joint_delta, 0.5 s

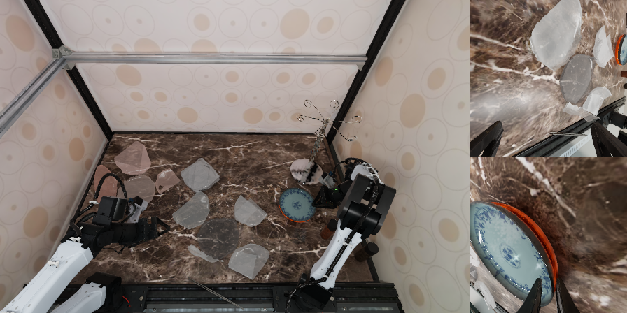R joints -30 122 86 -67 -26 -27, 331 -411 34, 4 50 -87, -9 -86 -50, 13. L joints -11 49 32 -45 29 -28, 180 183 116, 30 -56 -77, 6 -80 60, 94. Camera -114 -64 893, 63 -2 -78, 0 -100 2

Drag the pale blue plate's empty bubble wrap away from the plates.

R471491591395506468499 L500500500500500500501
